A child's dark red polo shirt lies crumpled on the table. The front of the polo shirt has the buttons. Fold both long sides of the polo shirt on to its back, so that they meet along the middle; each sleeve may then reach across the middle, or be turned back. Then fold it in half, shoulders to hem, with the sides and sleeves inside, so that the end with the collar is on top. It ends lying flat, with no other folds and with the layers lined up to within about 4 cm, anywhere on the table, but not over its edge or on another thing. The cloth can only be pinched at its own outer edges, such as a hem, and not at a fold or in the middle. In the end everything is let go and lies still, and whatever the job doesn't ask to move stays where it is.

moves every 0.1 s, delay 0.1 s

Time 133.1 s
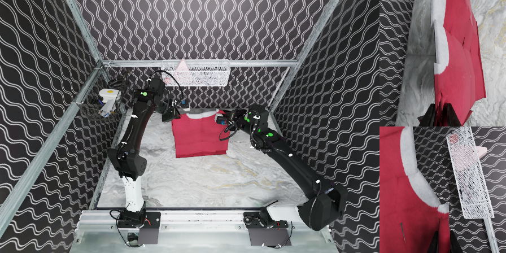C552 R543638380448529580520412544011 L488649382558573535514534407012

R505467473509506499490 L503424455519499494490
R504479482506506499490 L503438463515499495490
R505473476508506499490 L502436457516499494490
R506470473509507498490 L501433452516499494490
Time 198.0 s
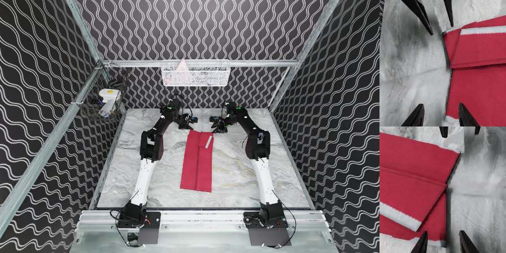C552 R539715411431573503496492600036 L506708413574565517489537408037

R502506502 L495527500495502500500
R501506501 L495527502496502500500
R501505500 L495528501495502500500
R500502500 L494527497494501500500
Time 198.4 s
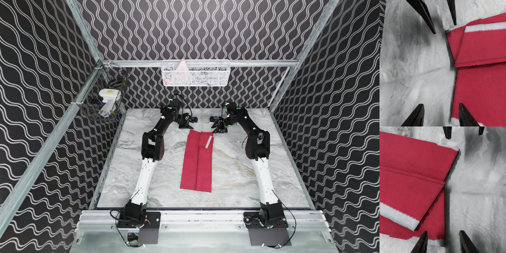C552 R540716411431573503497493600036 L507709415575564517488539409037

L494525495494501500500
L494524493494501501500
L494523493494501501500
L495523493494501501500
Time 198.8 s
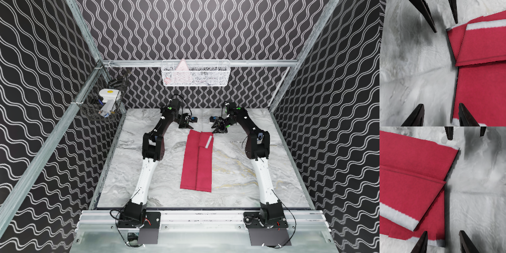C552 R540716412431573503497493600036 L507710416575564517488539409037

L495523493494501501500
L495523494494501501500
L496521494495500501500
L497513496496500501500
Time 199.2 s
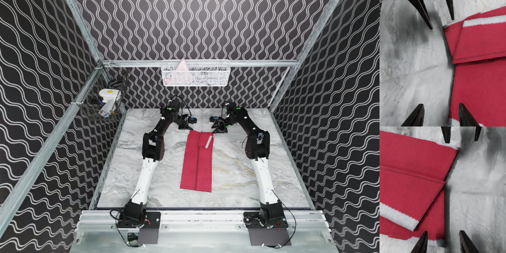C552 R540716412431573503497493600036 L505715415575565513487534407037

L500502499
L502491504
L502490504503500499500
L501494502
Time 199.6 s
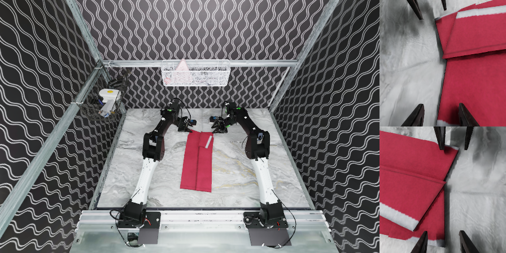C552 R540716412431573503497493600036 L505716414575565512487532406037

L501497501
L501497501
L501497501
L501497501
L501497501
L501497500
L500497500
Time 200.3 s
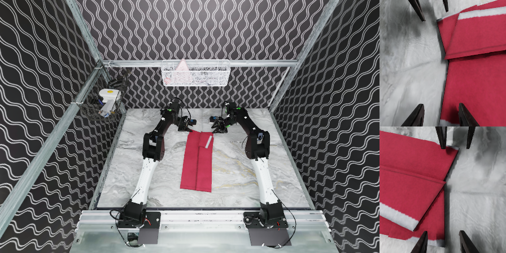C552 R540716412431573503497493600036 L505716414575565513487533407037

L500498500
L501496500
L500496500
L500496500
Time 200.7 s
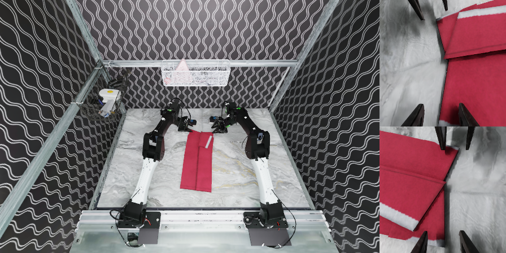C552 R540716412431573503497493600036 L505717414575565512487533406037

L501495500
L501493501
L501493501
L500494501
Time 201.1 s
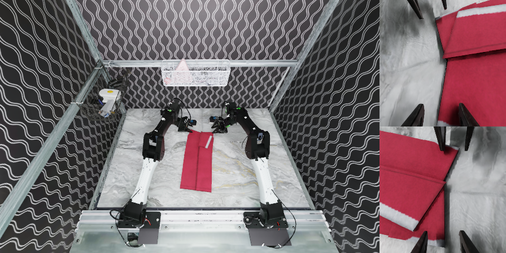C552 R540716412431573503497493600036 L505717414575565512487533406037

L500494501
L501496500
hold
hold
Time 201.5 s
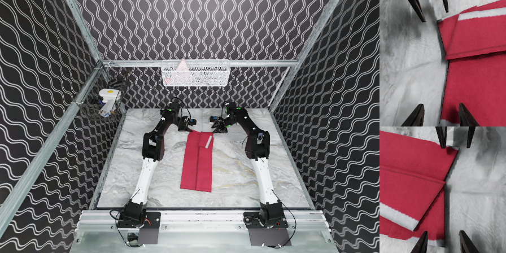C552 R540716412431573503497493600036 L505715414575565513487534407037

hold
L500502500
L500502500
R500501499 L500502500
R500501498 L500502500
R500505498
R500507497
R500506499
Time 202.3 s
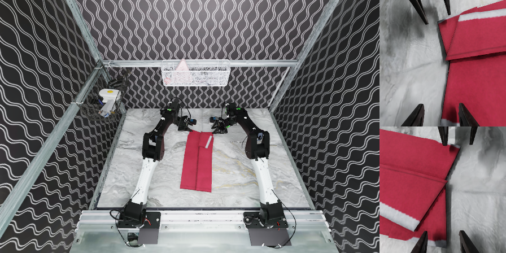C552 R540718411431573503497494600036 L505715414575565513487534407037

R500505500 L500502500
R500505500 L500504499
R500506500 L500505498
R500507499 L500506498
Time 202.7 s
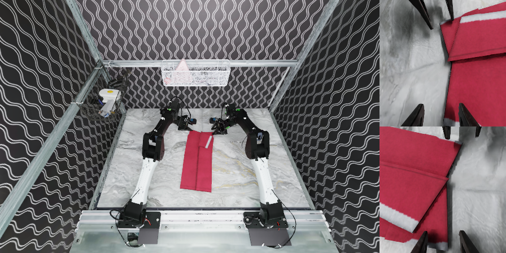C552 R540720411431573502497494600036 L505714415575564514487535407037

R500507500 L500506498
R500509498 L499506498
R500500500500500500500 L499506498
R500500500500500500500 L499506498
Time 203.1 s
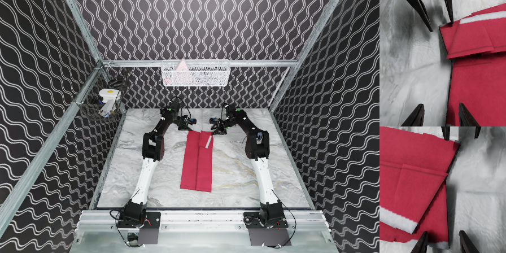C552 R539720412430571503497492600036 L505714415575564514487535407037

L500504499
hold
R501501500500500499491
R501501500500500499491
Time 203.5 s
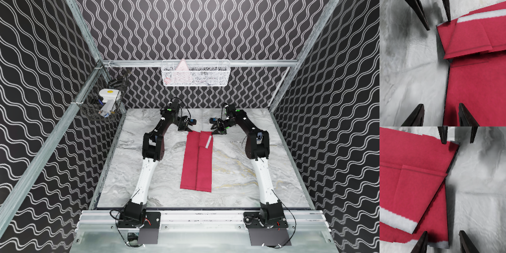C552 R539720412429571503497492600034 L505715414575565513487534407037

R501501500500500499495
hold
hold
hold
